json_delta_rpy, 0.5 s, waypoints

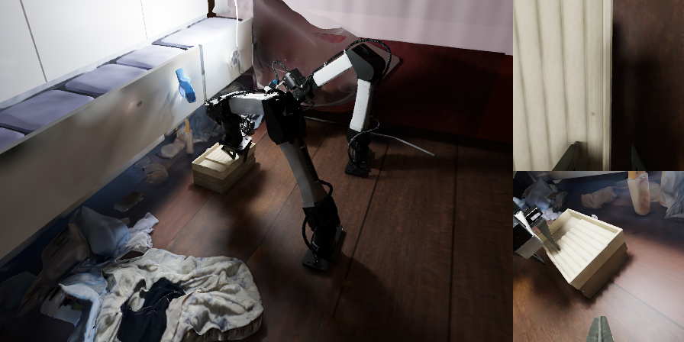R 364 -205 148, 55 74 -39, 63 -67 -40, 0. L 386 24 87, -3 -27 -96, -99 11 0, 42. Camera -162 1102 851, 34 -76 -56, -91 -40 0

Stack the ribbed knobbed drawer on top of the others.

{"right": {"position": {"x": 0.0, "y": 0.0, "z": -0.1}, "rotation": {"roll": 0.0, "pitch": -0.1, "yaw": 0.0}, "grip": 0.48}, "left": {"position": {"x": -27.0, "y": -3.9, "z": 71.8}, "rotation": {"roll": 1.1, "pitch": 1.6, "yaw": 0.1}, "grip": 0.48}}
